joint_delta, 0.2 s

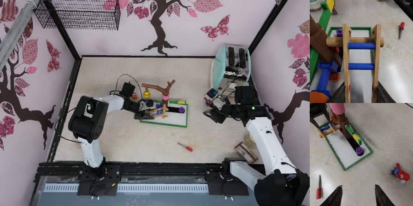R joints 1 62 50 -48 -31 -40, 258 -213 180, 43 52 -74, 76 -65 -1, 51. L joints -19 110 57 -18 57 67, 294 53 56, -9 -84 -53, -99 11 0, 43. Camera -120 42 918, 49 0 -87, 0 -100 0

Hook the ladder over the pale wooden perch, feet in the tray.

R500500500500500500501 L507504486503505517457
